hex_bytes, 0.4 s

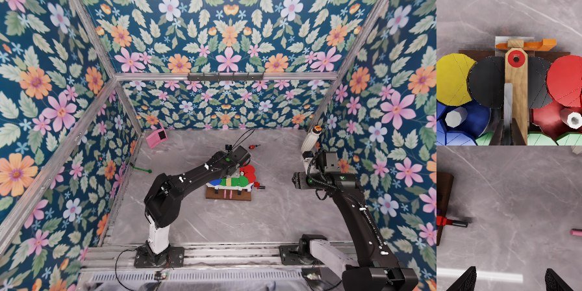R 362 688 376, -4 86 51, 100 1 5, 65. L 46 748 460, 2 87 50, 100 1 -5, 7. Camera 883, 0 77 64, 100 0 0

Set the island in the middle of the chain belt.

8008008008008008004F780080181F6E381CA19FFF
